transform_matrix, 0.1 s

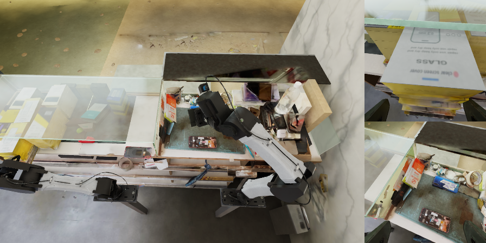R 260 -87 353, 73 26 -63, 35 -94 1, 91. L 120 840 109, 87 15 -47, 16 -99 -2, 92. Camera -178 -28 940, 54 2 -84, 3 -100 -1
right matrix: 0.592 0.350 0.726 0.260 0.230 -0.937 0.264 -0.087 0.773 0.011 -0.635 0.353; gripper: 0.091
left matrix: 0.470 0.161 0.868 0.120 0.059 -0.987 0.152 0.840 0.881 -0.020 -0.473 0.109; gripper: 0.092

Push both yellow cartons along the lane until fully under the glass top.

right matrix: 0.591 0.349 0.727 0.260 0.229 -0.937 0.264 -0.087 0.773 0.010 -0.634 0.353; gripper: 0.092
left matrix: 0.374 0.133 0.918 0.115 0.074 -0.991 0.113 0.831 0.924 0.026 -0.381 0.104
